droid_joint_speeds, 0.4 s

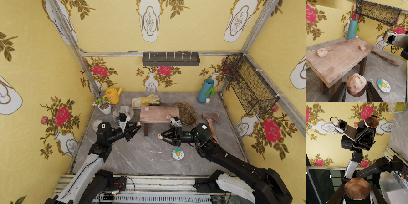R joints 36 64 32 35 -54 94, 178 -11 279, 0 100 2, -3 2 -100, 36. L joints -12 49 29 8 44 -4, 259 132 248, 54 -83 -15, -80 -56 22, 29. Camera -95 25 890, 63 3 -77, 1 -100 -2

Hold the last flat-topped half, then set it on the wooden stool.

[0.00, 0.00, 0.00, 0.00, 0.00, 0.00, 0.69, 0.36, -0.02, 0.03, -0.38, -0.73, -0.11, 0.80]
